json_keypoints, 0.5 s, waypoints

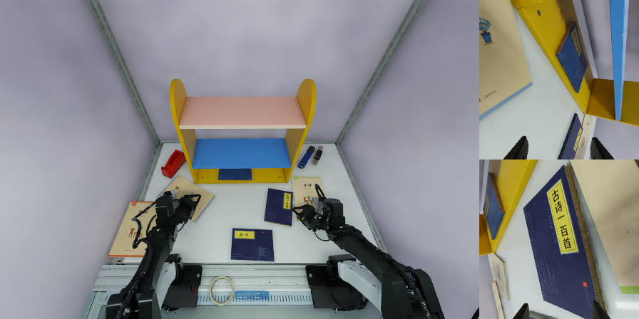R 239 -204 70, 57 52 -63, -34 -56 -76, 49. L 271 249 128, 78 -42 -47, 32 -38 87, 49. Camera -126 65 894, 64 -1 -77, 0 -100 1
{"right": {"points": [170.5, -266.7, 146.4, 250.8, -185.1, 96.6, 227.7, -223.4, 44.3]}, "left": {"points": [177.6, 298.8, 183.4, 282.0, 235.6, 157.5, 260.2, 261.6, 97.6]}}

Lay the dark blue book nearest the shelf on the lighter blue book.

{"right": {"points": [171.5, -267.9, 140.5, 245.4, -184.6, 83.8, 212.7, -219.4, 32.9]}, "left": {"points": [171.7, 301.5, 169.0, 273.7, 242.6, 127.1, 237.9, 262.3, 70.5]}}
